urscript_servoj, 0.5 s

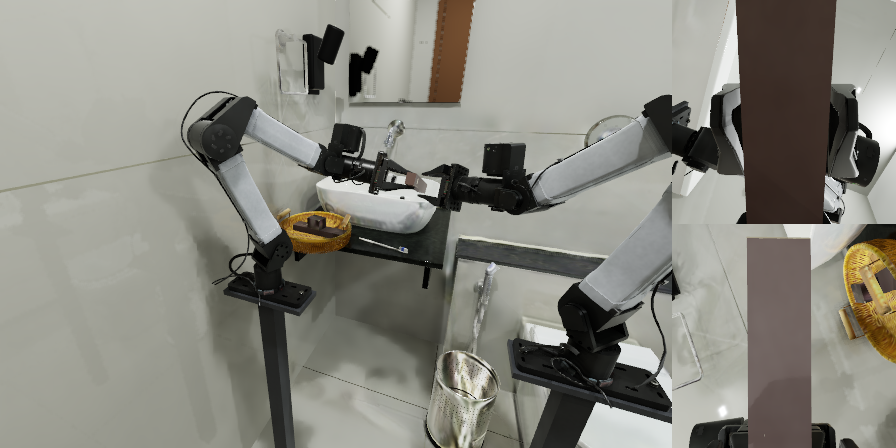R joints 42 73 33 33 -20 107, 257 3 237, 46 88 -11, -35 7 -93, 51. L joints -28 67 38 15 57 -97, 217 33 255, 7 -99 -14, 34 -11 93, 28. Camera -502 -73 429, 86 36 -38, 39 -92 0
servoj([0.7385, 1.2677, 0.5792, 0.5676, -0.3461, 1.8731]) # right
rq_move(116) # right
servoj([-0.4902, 1.1742, 0.6584, 0.2536, 0.9961, -1.6940]) # left
rq_move(181) # left

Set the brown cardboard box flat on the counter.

servoj([0.7671, 1.3182, 0.6033, 0.6180, -0.3154, 1.8877]) # right
rq_move(118) # right
servoj([-0.4902, 1.1742, 0.6584, 0.2535, 0.9949, -1.6940]) # left
rq_move(183) # left
